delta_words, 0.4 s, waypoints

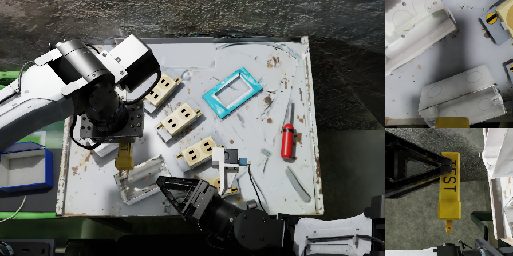R -71 718 131, -86 8 50, 6 100 -7, 43. L -147 719 222, 6 100 -7, 100 -6 0, 21. Camera 1504, -3 95 31, 100 3 0

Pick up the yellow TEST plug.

R left 77 down 6 away 42 tipnear 1 cw 1 close 1 L close 12
